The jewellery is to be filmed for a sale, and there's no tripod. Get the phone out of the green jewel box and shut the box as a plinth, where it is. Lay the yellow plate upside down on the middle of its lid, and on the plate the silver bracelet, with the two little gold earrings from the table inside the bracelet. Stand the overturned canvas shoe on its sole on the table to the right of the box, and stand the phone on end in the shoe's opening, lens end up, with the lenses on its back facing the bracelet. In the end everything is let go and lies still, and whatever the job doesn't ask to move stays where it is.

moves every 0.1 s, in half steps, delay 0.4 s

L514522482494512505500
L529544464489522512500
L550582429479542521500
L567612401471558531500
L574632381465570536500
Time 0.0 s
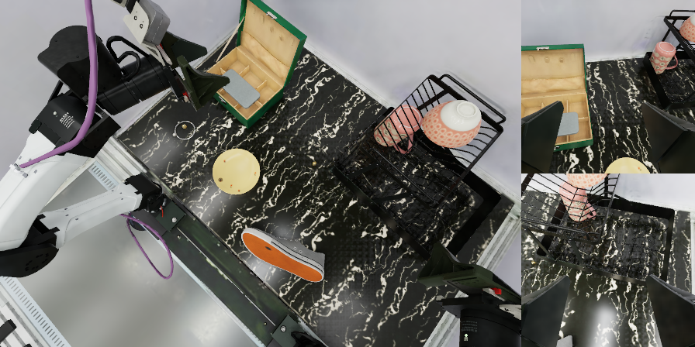C576 R587605240547534581586501450083 L480598329582509557557489419084

L569638372465574539500
L561638366462574539500
L552634360464576537500
L546628355462576536500
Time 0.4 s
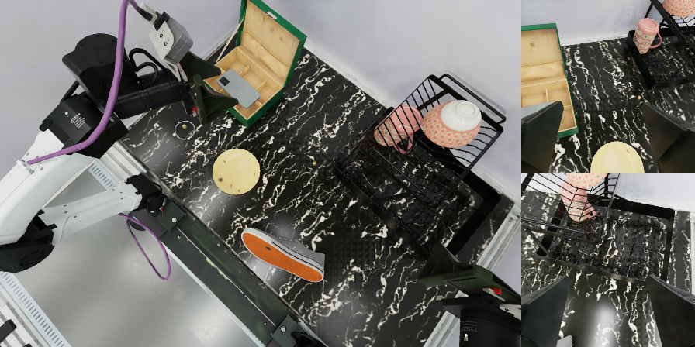C576 R587605240547534581586501450083 L489611319590524536541485410084

L536626353462576536500
L528622350464574535500
L520618351463574533500
L513616349464574532500
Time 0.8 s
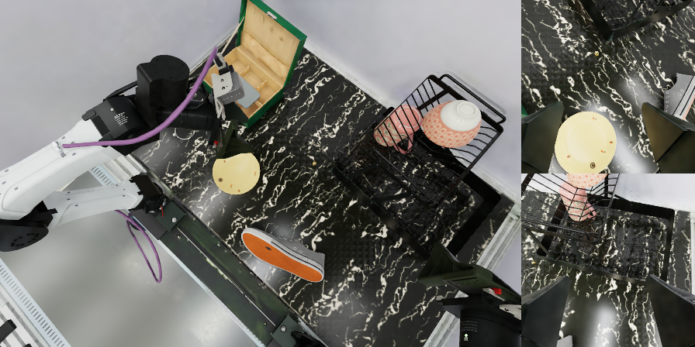C576 R587605240547534581586501450083 L499632301588547498512472405084

L509612350464572529500
L506600356469564522500
L507586366471558515500
L515554399479538503500
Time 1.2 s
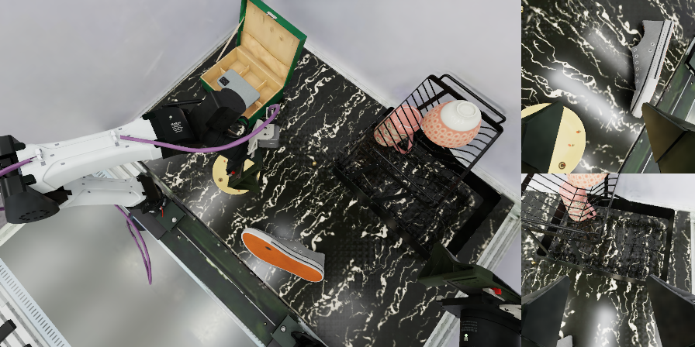C576 R587605240547534581586501450083 L504652280570559460488455412084

L521530428485524495500
L521506455491512490500
L519496467491506490500
L510496475490504495500
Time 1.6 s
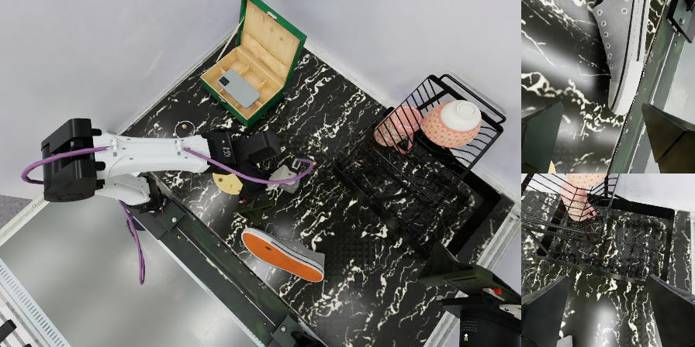C576 R587605240547534581586501450083 L505670261545562436474440424084

L504498480490504498500
L500498484490504501500
L497498484492506499500
L495498483491506502500
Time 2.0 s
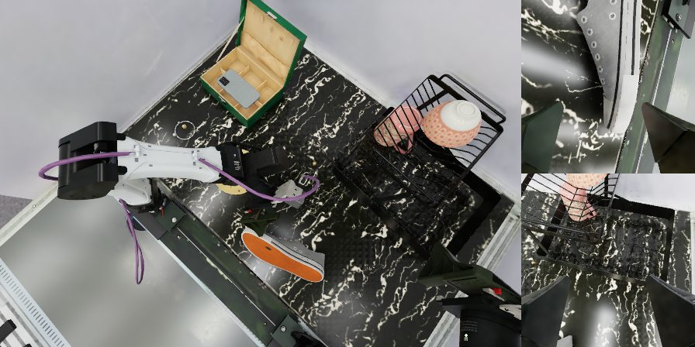C576 R587605240547534581586501450083 L508672257546560434469442425084

L494498484491506502500
L494498484491506502500
L495496488494504500500
L498496491
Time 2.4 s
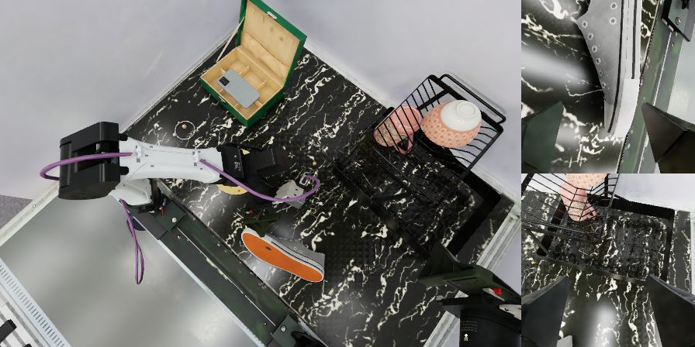C576 R587605240547534581586501450083 L509672257546559434468441425084

L499498496
hold
hold
hold
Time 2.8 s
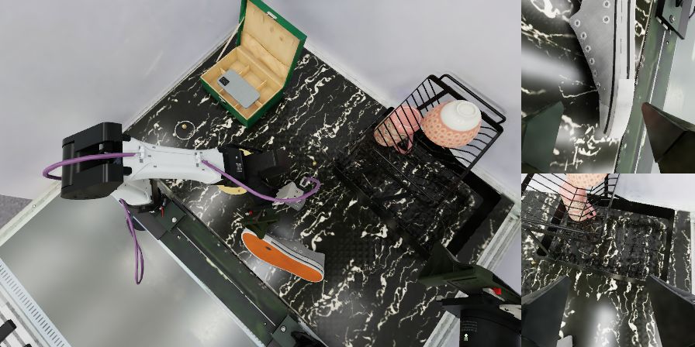C576 R587605240547534581586501450083 L508672255544557431467439428084

L509506495
L516512485503498497500
L526524469
L529534461
L527532473
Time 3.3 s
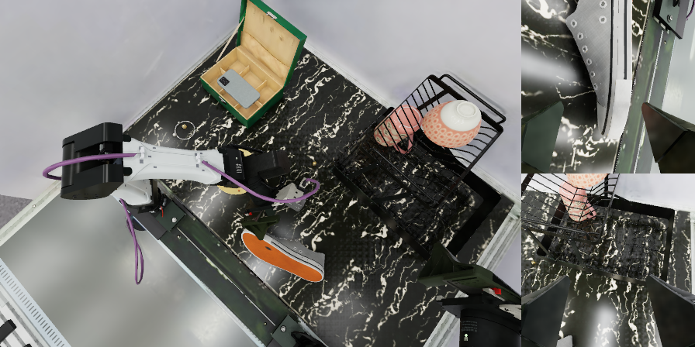C576 R587605240547534581586501450083 L508672254544557431467438428084

L529530482504494499500
L530524489506492498500
L530524489506492498500
L526522490506494498500
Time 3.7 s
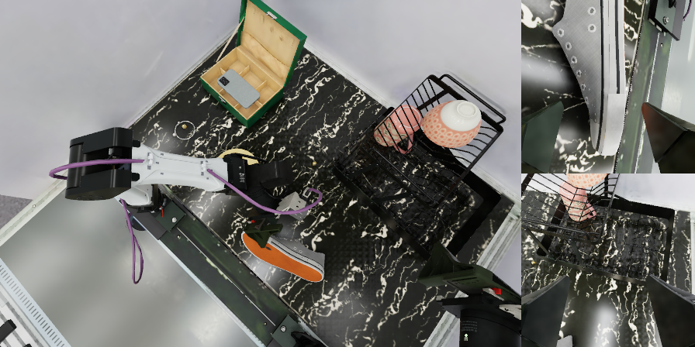C576 R587605240547534581586501450083 L510675247542556428465437431084

L524518494506492498500
L524516497506492498500
L524516497507492499500
L521518497507494499500
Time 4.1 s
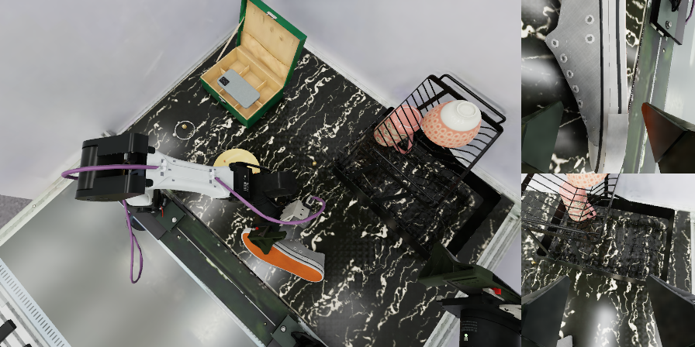C576 R587605240547534581586501450083 L512677244542555428465437431084

L518518500507494499500
L517514501507494499500
L518508505506494498500
L517508507506494498500
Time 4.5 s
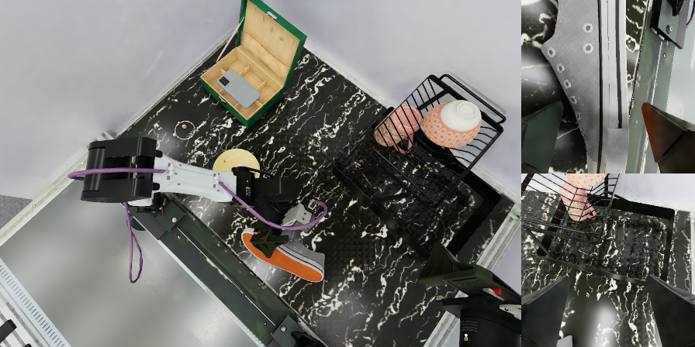C576 R587605240547534581586501450083 L514679241542555428465437431084

L515508508506494498500
L515506508507494499500
L514506509507494499500
L514506509507494499500
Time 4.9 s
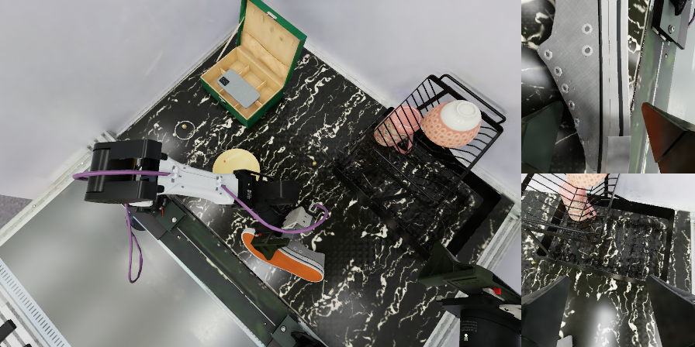C576 R587605240547534581586501450083 L514680241542555428465436431084

L512506508507496499500
L511502506
L508498503
L508494501
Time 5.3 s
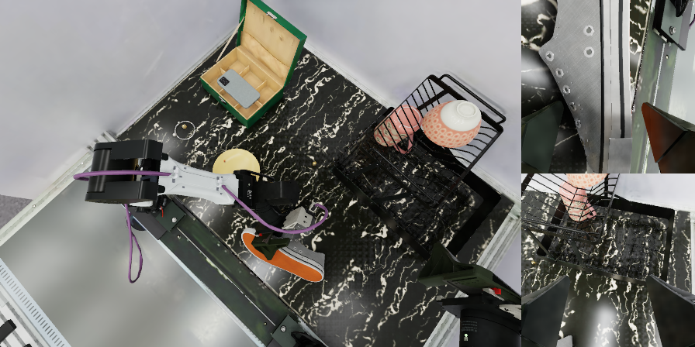C576 R587605240547534581586501450083 L515681241543556429466437430084

L504496499
hold
hold
hold
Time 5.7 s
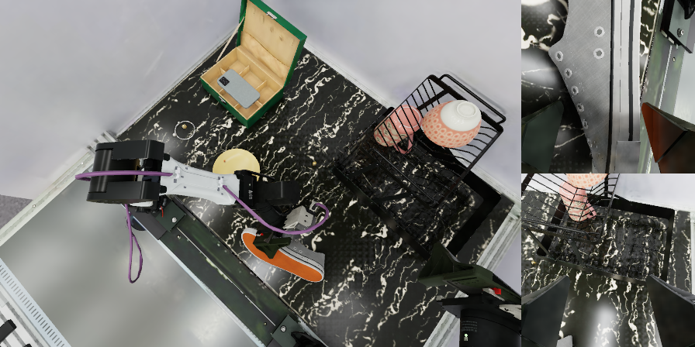C576 R587605240547534581586501450083 L516681242544557431467439428084

hold
L499500501499500501460
L500498500499500499460
L500498500499500499464
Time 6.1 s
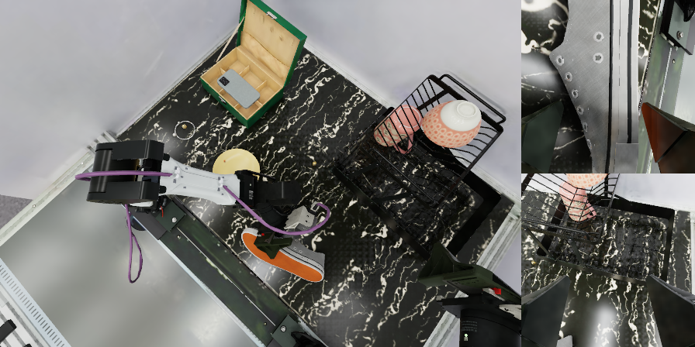C576 R587605240547534581586501450083 L516681242544557431467439428084

L501500501500500500477
L501500501500500500477
L501500501500500500477
hold
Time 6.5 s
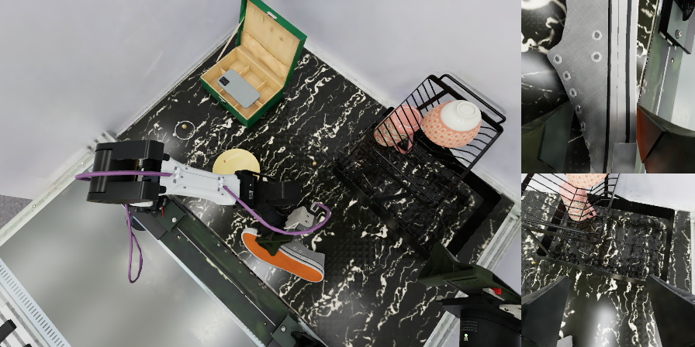C576 R587605240547534581586501450083 L516681241544557431467439428061

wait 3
L501484501
L499468501
L504442507508492501490
L509418513517484501490
L514408525533472501490
L522402531543466497490
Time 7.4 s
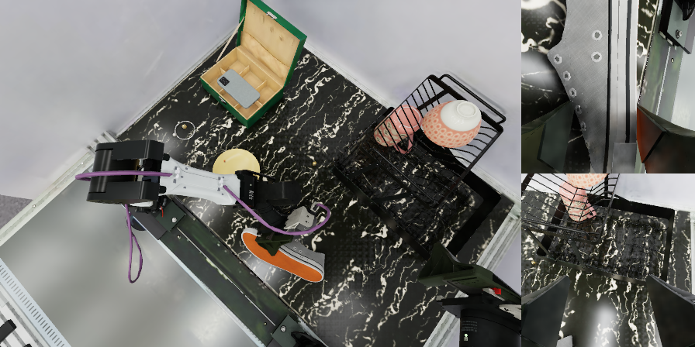C576 R587605240547534581586501450083 L516681241543558431467439428061

L521412535548460497490
L516428542552454502490
L508442552555450505490
L506446558558448505490
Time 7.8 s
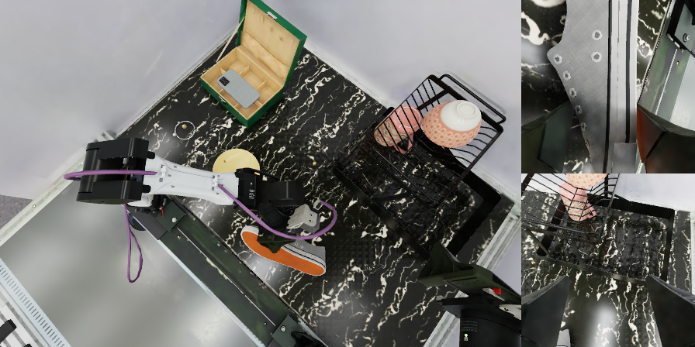C576 R587605240547534581586501450083 L517674245546569444476449418061

L505444563559448501490
L505444565562448498490
L502448568565450498490
L497456569568450498490
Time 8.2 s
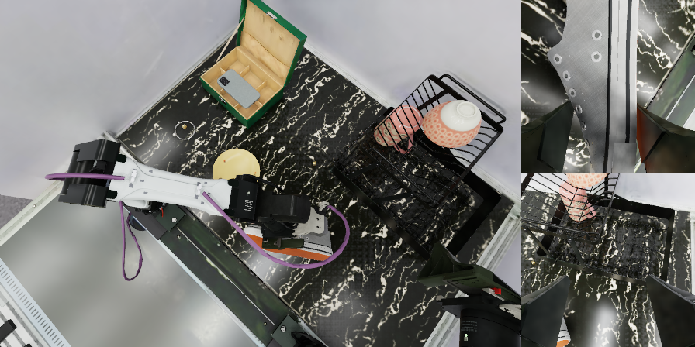C576 R587605240547534581586501450083 L518669250549583473493473404061

L493464573574452499490
L488468577579456499490
L485464580587460498490
L487456581591464497490
